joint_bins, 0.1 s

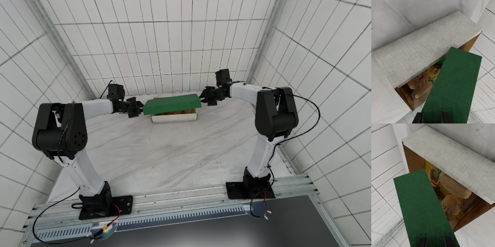R joints 14 104 79 -21 -26 95, 470 -159 149, 54 53 -65, -76 -3 -65, 16. L joints -7 104 69 -10 29 -100, 462 168 119, 55 -56 -63, 78 6 63, 15. Camera -164 -1 675, 66 -7 -75, -11 -99 0

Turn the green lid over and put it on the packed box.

128 133 128 137 128 127 42 128 134 130 136 128 129 41
